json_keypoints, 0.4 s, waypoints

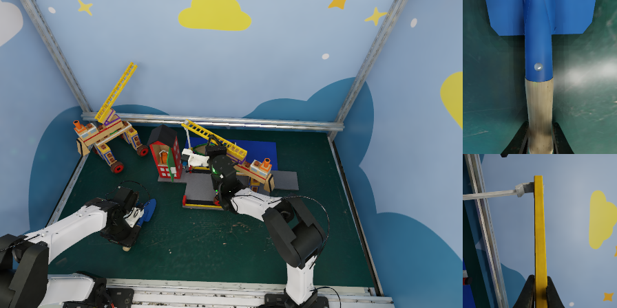R 467 -13 254, 97 24 6, -5 -6 100, 10. L 181 259 17, 1 0 -100, -24 -97 0, 24. Camera -115 -76 901, 62 -1 -78, 3 -100 3
{"right": {"points": [350.7, -42.3, 246.5, 467.7, -12.5, 239.3, 466.2, -14.3, 269.0]}, "left": {"points": [180.6, 259.4, 136.7, 176.1, 238.2, 16.7, 186.5, 280.4, 16.7]}}

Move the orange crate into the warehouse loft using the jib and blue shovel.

{"right": {"points": [354.9, -50.4, 240.3, 473.4, -29.2, 231.8, 472.5, -29.5, 257.7]}, "left": {"points": [180.6, 259.4, 136.7, 178.9, 249.5, 16.7, 183.7, 268.9, 16.7]}}
